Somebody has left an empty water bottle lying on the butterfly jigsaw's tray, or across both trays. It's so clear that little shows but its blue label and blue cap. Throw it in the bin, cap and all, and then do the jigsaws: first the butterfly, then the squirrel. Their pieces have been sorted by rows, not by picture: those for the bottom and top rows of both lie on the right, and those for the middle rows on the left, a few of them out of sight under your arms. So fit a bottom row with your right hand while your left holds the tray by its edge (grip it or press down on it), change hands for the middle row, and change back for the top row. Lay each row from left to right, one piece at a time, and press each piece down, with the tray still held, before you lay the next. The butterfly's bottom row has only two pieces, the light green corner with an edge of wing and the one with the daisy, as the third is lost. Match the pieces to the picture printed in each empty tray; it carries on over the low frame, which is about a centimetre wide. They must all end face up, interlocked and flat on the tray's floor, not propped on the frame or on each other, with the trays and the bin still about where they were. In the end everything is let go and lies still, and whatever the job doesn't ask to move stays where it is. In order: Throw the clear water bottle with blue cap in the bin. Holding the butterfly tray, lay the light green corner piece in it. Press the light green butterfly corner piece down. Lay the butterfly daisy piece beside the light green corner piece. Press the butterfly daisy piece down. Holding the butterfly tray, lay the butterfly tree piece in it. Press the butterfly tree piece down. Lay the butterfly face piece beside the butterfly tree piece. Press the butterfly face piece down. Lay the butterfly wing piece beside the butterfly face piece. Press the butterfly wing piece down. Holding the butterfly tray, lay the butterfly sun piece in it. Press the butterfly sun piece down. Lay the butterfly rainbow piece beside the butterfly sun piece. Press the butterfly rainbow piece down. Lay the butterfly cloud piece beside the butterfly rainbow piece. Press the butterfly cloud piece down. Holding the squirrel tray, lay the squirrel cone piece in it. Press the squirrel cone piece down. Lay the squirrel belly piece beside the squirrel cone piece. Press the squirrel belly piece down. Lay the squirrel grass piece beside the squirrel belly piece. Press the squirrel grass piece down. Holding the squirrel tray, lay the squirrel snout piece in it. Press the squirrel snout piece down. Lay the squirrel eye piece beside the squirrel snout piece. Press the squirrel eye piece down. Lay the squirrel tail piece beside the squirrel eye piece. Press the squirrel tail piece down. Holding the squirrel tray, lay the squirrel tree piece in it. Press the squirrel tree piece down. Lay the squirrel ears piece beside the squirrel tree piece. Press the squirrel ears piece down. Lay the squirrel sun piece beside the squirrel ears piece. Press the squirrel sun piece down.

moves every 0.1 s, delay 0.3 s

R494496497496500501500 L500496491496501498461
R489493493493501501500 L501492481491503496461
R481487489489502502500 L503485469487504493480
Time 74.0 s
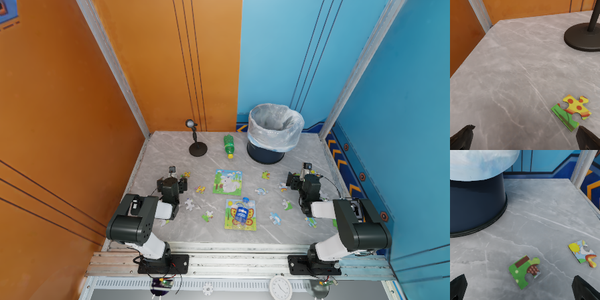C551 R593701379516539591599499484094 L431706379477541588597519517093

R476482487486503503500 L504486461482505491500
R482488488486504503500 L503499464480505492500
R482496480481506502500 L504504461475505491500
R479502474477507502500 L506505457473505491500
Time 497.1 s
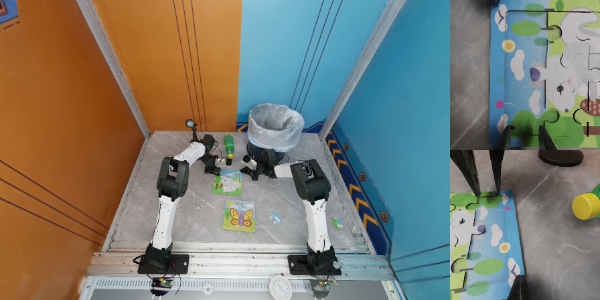C551 R522719395416548526529499596000 L492718392542590494489499401024

R505516495495502496500 L500504500
R505516495495502496500 L500505500
R505515495495502496500 L500507500
R504516495495502496500 L500507499
R504516495495502496500 L500507499
R505516495495502496500 L499506498
R505515495495502496500 L500505499
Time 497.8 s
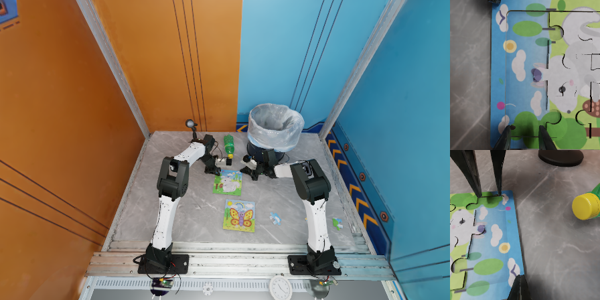C551 R522719395416548526529499596000 L492719393542590495488499401024

R504516495495502496500 L500504498
R504516495495502496500 L500503499
R505516495495502496500 L500503499
R505516495495502496500 L500503499
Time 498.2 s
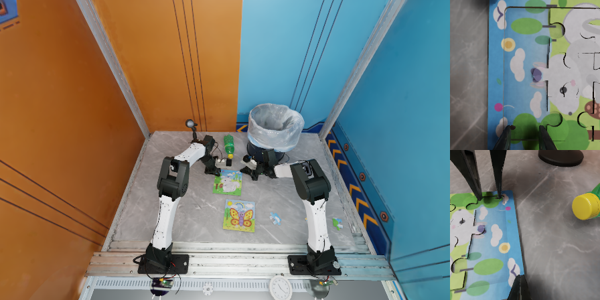C551 R522719395416548526529499596000 L492720392542590494488499401024

R505516495495502496500 L500503499
R505516495495502496500 L500502499
R504516495495502496500
R505516495495502496500
R505516495495502496500
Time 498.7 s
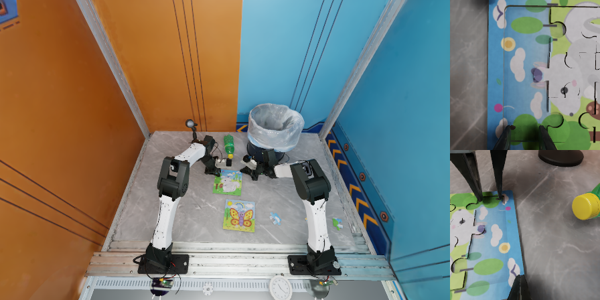C551 R522719395416548526529499596000 L492721392542590494488499401024

R504516495495502496500
R505516495495502496500
R505516495495502496500
R505516495495502496500
R504516495495502496500 L499500500500500501512
R504516495495502496500 L499500500500500501512
R505516495495502496500 L499500500500500501506
R505516495495502496500
R505516495495502496500
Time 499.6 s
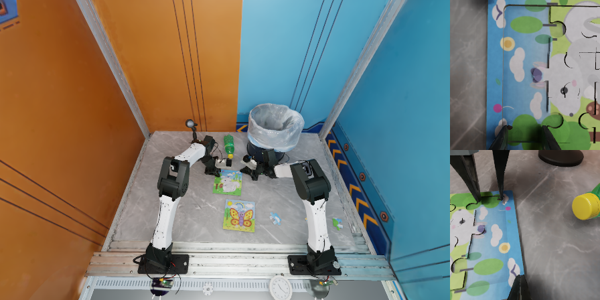C551 R522719395416548525529499596000 L492721392542590494488498401035

R505516495495502496500
R505516495495502496500
R504516495495502496500
R505516495495502496500
R505516495495502496500
R504516495495502496500
R505516495495502496500
R505515495495502496500
R505516495495502496500
R505516495495502496500
R505516495495502496500
R505516495495502496500
R504515495495502496500
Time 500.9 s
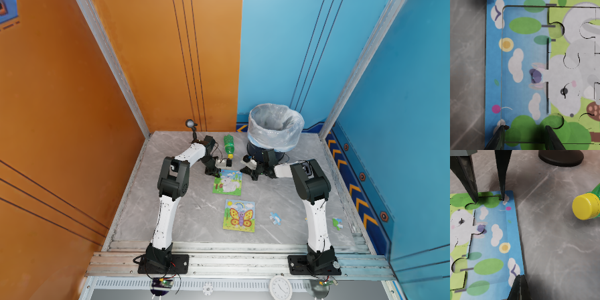C551 R522719395416548525529499596000 L492721392542591494488499401035

R505516495495502496500
R505516495495502496500 L500500500500500500495
R505516495495502496500 L500500500500500500495
R505516495495502496500
R505516495495502496500
R505516495495502496500
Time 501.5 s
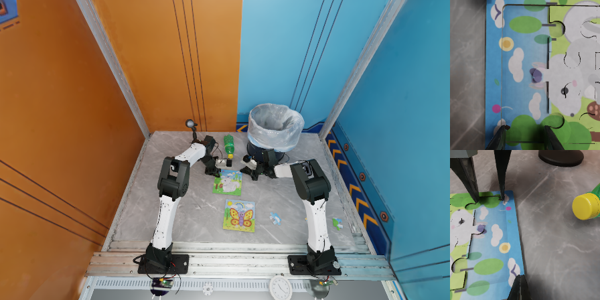C551 R522719395416548525529499596000 L492721392541591494488499401031

R505516495495502496500
R505516495495502496500
R505516495495502496500
R505516495495502496500
R505516495495502496500
R504516495495502496500
R505516495495502496500
R505516495495502496500
R505516495495502496500
R505516495495502496500
R505516495495502496500
R505516495495502496500
R504516495495502496500
R505516495495502496500
R503501497499501498500
R501486498502501500500
R500477499504500501500
R500466499504500501500
R500455502504500501500
R499456505505500501500
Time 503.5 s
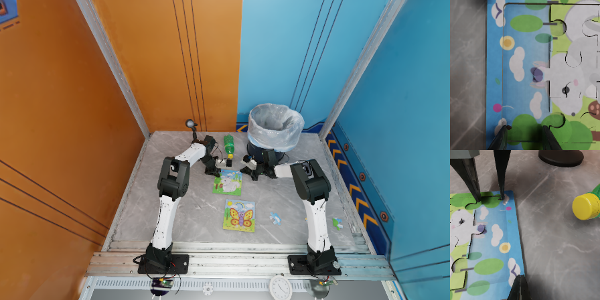C551 R522718394416548525529500596000 L492721392541591494488499401031

R498457509508500502500
R496456514512501503500
R496456517514501504500
R495455518514501504500
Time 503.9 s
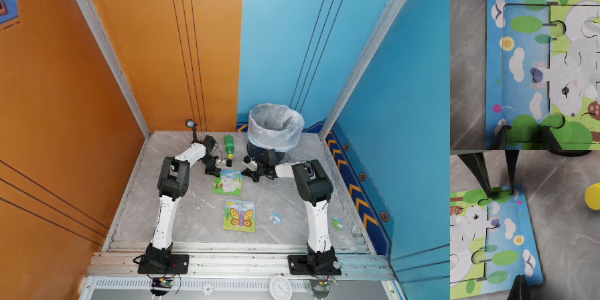C551 R523719390417553520529508596000 L492721392541591494488499401031

R495455518514500504500
R502454512513503502540
R508458506511505499540
R517468498506508496538 L500486504504500499500
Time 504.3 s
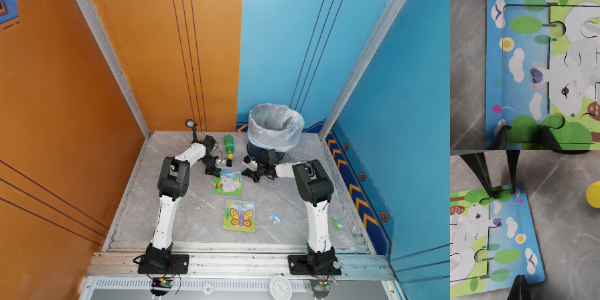C551 R523717391418553521529506596000 L492721392542591494488499401031

R525483491501510493516 L501471508507500498500
R528493487497512491508 L502459511510500498500
R534497484495514490500 L502455512511500497500
R541496483495517489500 L503451514513500497500
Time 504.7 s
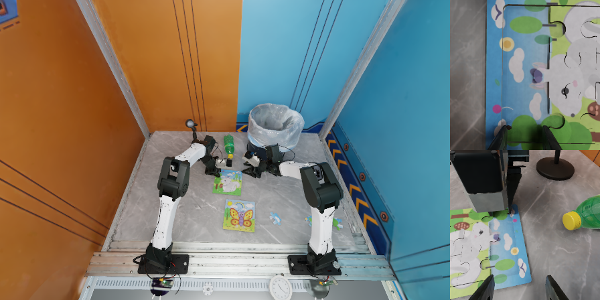C551 R525705390420552530533497594053 L492721392542591494488499401031

R538497487495516490500 L503454514512500497500
R539499486495517490500 L502456509510498496500
R540502485494518490500 L501458505508496495500
R538505484493517491500 L500459502507495494500
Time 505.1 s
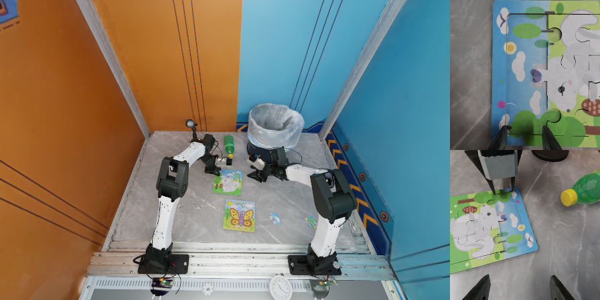C551 R534703383430562536544497590053 L492716393542590497488502401031

R540503484493518492500 L499458497506492492500
R542503483493518492500 L498459495505489490500
R540504483493517493500 L499461495505488490500
R541504482492518493500 L500464496506487488495
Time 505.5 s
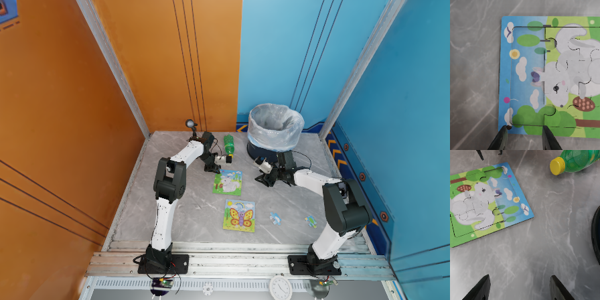C551 R544702377442570542555496583053 L492711391545589499491504400031

R541505481492519493500 L500469495507486487495
R540506480492518493500 L500474496506486487494
R541507479492518494500 L501475498508486486494
R543507479492519494500 L502475500509485485494
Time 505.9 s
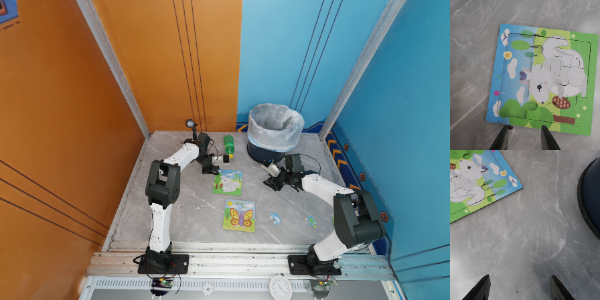C551 R555702370455577545567496574053 L490707385551586502503501400026

R542508478492518495500 L501475499509486486494
R542507477492518496500 L502474501510486485494
R542508477492519496500 L502474503512486485494
R541508476492519496500 L501476501512486485494
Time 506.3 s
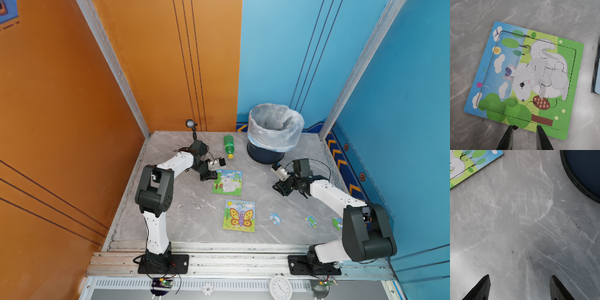C551 R566702364467583546578496563053 L489708378558581507516497401018

R541509475492518497500 L501477502512486486495
R542509474492518498500 L502477504513486485495
R543510474493519498500 L501478504513486485495
R542510473494518499500 L501482503514486485495
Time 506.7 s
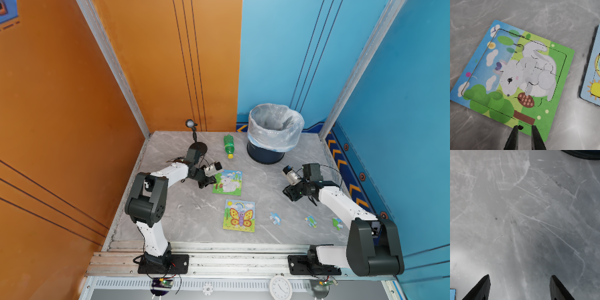C551 R578703357478586545587496549053 L487708372565575516529495404009

R540510473494518499500 L501484504515485485500
R540510473495517500500 L501486505516485485500
R527508481496511500500 L502480512516489488500
R526509481497511500500 L503478517517491490507
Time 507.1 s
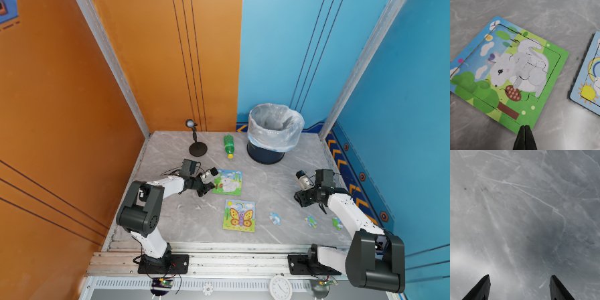C551 R591705349488589544595497531053 L486712365569568525541493409000

R528509480498511500500 L504478518518491491500
R536510475499514500500 L502486512516491491500
R525507482499509501500 L501485512514492493500
R523507483500508501500 L502480518514494495500
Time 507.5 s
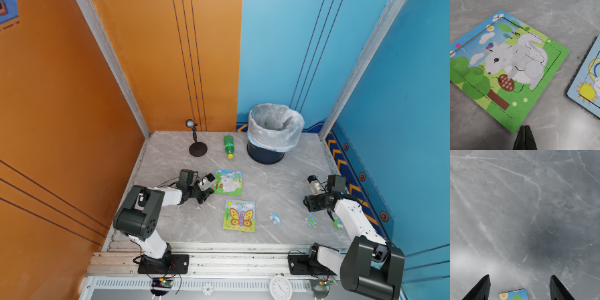C551 R601706342495590543599498516053 L485715363571561534549492413000

R525508482500508502500 L502478521513496497500
R532510477500512502500 L502481519511496498500
R521508484500507502500 L501484516510497499500
R520508485501506502500 L501485515509497499500
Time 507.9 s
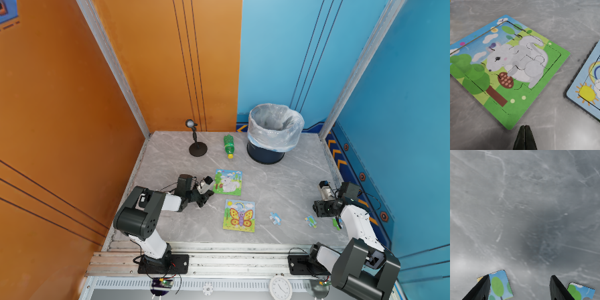C551 R611708336502590543600497502053 L485715362573556540552493415000

R524509484501508502500 L500487513508497500500
R530511480501511502500 L500489510507498500500
R521510486501507502500 L500491507505499500500
R517510490501505502500 L500493505504499499500
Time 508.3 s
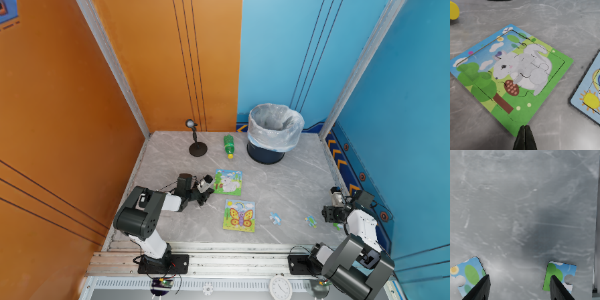C551 R620709329507590542599497489053 L485714364572554543553496416000

R516509493502504501500 L500495503
R517509492502505501500 L500496501
R515508494502504501500 L500498500
R509510498502502501500 L500502499
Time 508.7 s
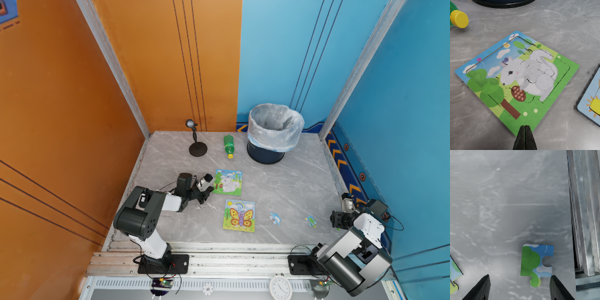C551 R627711324511591540598498478053 L485712366572552546555499416000

R504512501 L500506498
R501513502 L500509498
R501512502 L500512497
R501512502 L499516496497501501500
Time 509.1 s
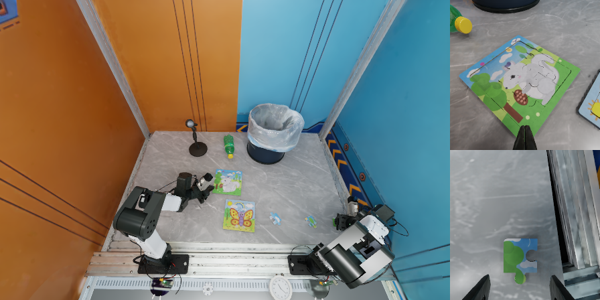C551 R630713322513591540597498474053 L485711367572550547555501416000

R501512502 L499519495496501501500
R501510502 L499518495496501501500
R501507502 L499515495497501501500
R502505502 L500512495
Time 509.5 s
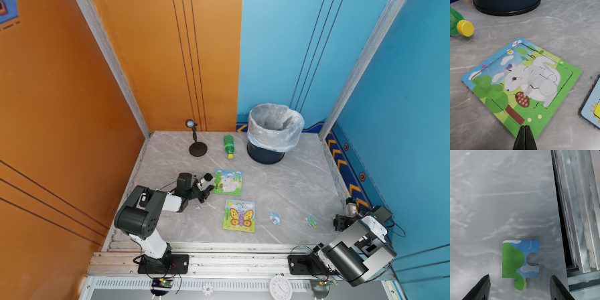C551 R630716322512591540597498475053 L486712367572550548555501416000

R501505502 L500511495
R500505501 L499511495497501501500
R499504501 L499512495497501501500
L499512495497501501500
